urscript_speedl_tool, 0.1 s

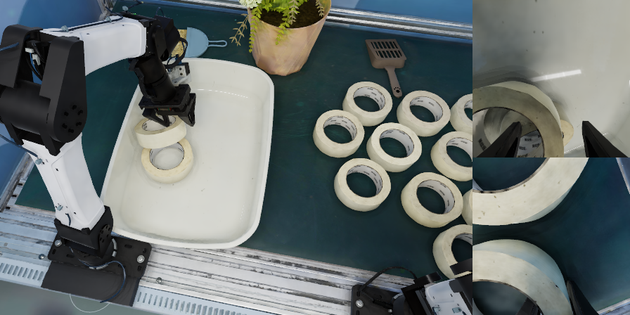R 511 730 144, 17 96 22, 79 0 -62, 24. L -134 677 459, 24 96 -16, 94 -27 -20, 63. Camera 746, 0 88 47, 100 0 0

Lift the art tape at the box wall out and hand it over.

speedl(in_tool([0.000, 0.000, 0.000, 0.00, 0.00, 0.00]), a=5) # right
rq_move(255) # right
speedl(in_tool([-0.019, -0.004, 0.029, 0.00, 0.00, 0.00]), a=5) # left
rq_move(85) # left
